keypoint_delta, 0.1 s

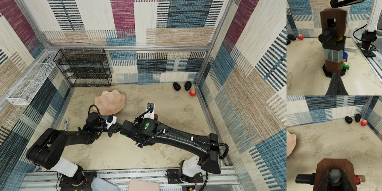R 33 623 367, 22 50 84, 97 0 -25, 20. L -123 738 366, 100 7 1, 1 1 -100, 0. Camera 893, -1 77 64, 100 1 0

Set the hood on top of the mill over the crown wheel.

R500510501510499497487500503 L500500500500500500500500500
